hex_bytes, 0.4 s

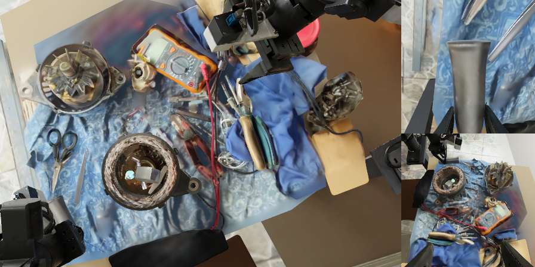R 49 759 245, -63 73 -29, -41 1 91, 76. L -239 1010 -24, 15 96 23, 86 -24 45, 34. Camera 1036, 0 99 17, 100 0 0

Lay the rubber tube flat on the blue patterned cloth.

8008008008008008002BA8097EA8008168087EC6A5
